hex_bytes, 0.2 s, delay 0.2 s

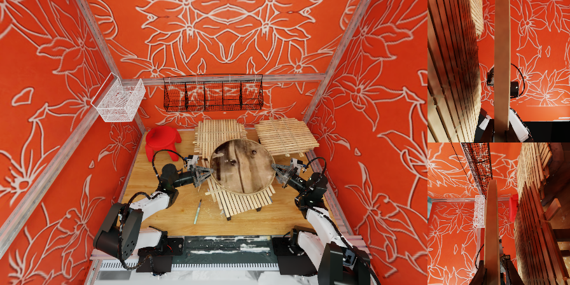R 253 681 436, -71 1 70, -1 100 -1, 18. L -34 679 416, 96 -1 27, -1 -100 -1, 9. Camera 909, -2 75 66, 100 3 0

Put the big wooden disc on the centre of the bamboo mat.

7FF8037FE7FD803811FFF7FB7E27FC800800800C2F
